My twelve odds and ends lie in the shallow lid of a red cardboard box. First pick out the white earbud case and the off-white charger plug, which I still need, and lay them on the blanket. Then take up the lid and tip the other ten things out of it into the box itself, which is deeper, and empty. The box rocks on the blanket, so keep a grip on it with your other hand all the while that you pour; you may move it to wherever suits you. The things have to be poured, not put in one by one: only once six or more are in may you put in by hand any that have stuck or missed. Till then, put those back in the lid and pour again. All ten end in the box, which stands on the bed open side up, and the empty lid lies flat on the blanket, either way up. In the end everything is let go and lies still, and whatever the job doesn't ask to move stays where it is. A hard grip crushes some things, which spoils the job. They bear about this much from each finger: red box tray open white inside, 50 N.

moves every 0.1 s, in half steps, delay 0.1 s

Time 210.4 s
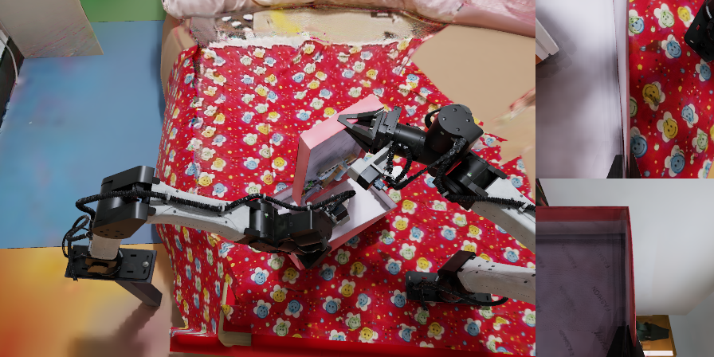C563 R537663363407496537503400496002 L538734326561579510548474416004

R561444417564506540500
R562450420562508541500
R561454431558510540500
R558458441553512539500
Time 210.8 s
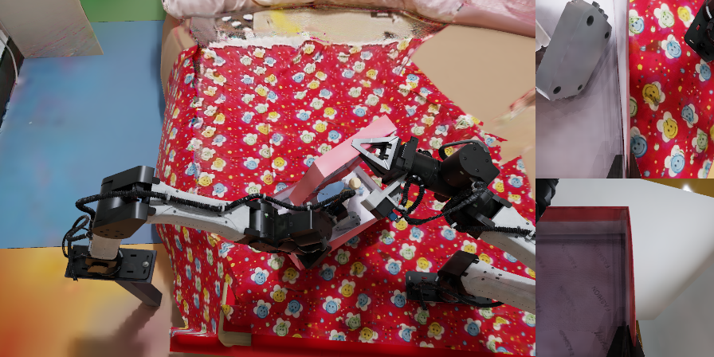C563 R541664352407482531512403480002 L538734326561579510548474416003

R553454455546514535500
R546450466540514533500
R541444478535516528500
R537446485532516525500
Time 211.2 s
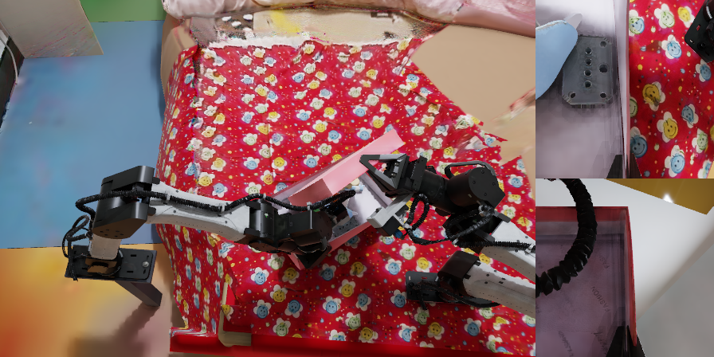C563 R544665346408472527519406471002 L538734326561579511548474416003

R536448488529516524500
R535450491527516523500
R533452491527516523500
R533452491526516521500
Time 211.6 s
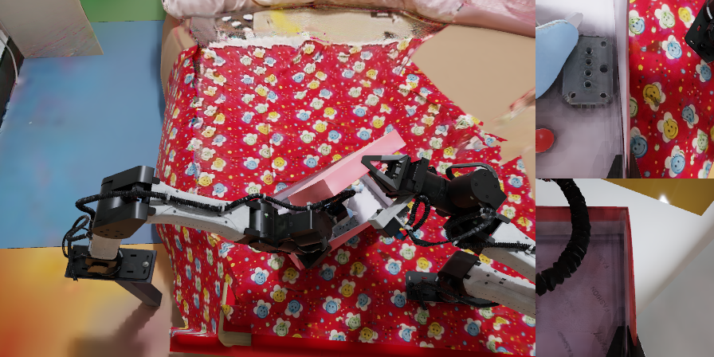C563 R545665345408471527520407469002 L538734326561579511549474417003

R532454494526516521500
R525458498521514518500
R515476501510508511500
R505492503502504506500
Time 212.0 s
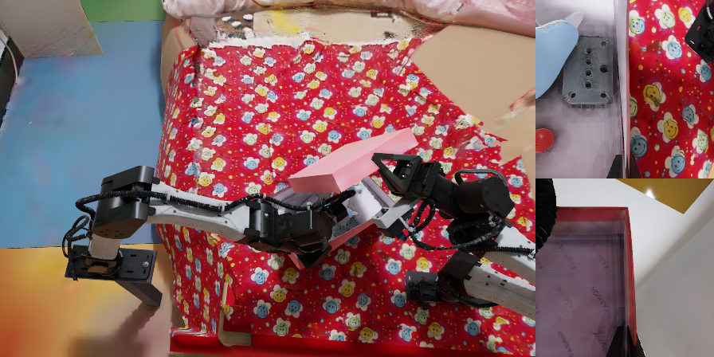C563 R548659344413461529525413457002 L538734326561579511549474417003

hold
R496506501
R496508501495498497500
R496508501
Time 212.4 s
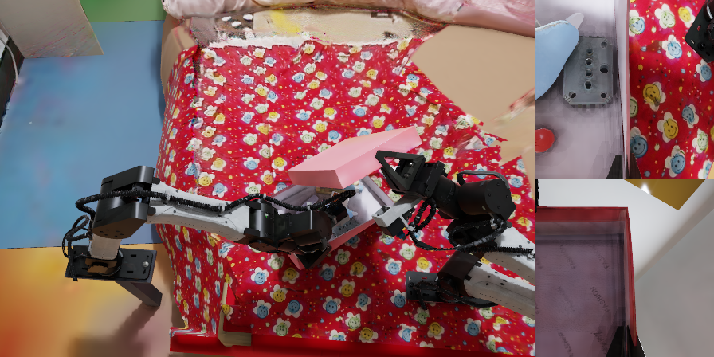C563 R549658344414458530526415455002 L538734326561579511548474417003

R496508501
R496508501
R496508501
R496508501
R496506501
R481494525487498492500
R465480552479498486500
R442456587466498480500
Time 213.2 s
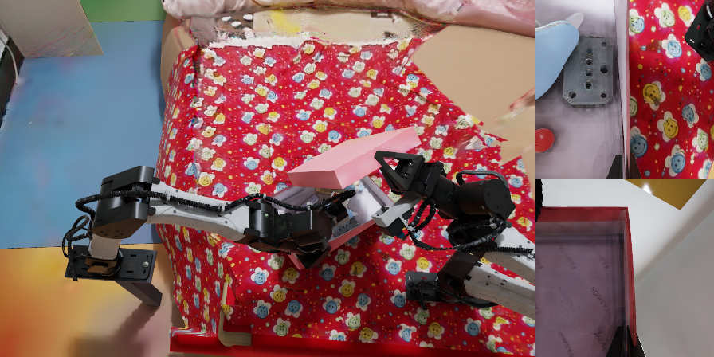C563 R548658345413460530525413458002 L538734326561579511548474416003

R430438612458498474500
R425446624450500470500
R426466626442502465500
R434484619436508466500
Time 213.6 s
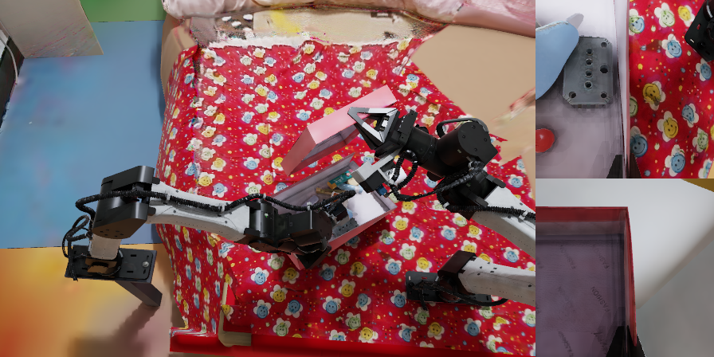C563 R536649364410478538513404476002 L538734326561579510548474416003

R440504619431514464500
R459528619427524465500
R476542624427534465500
R503556623427542470500
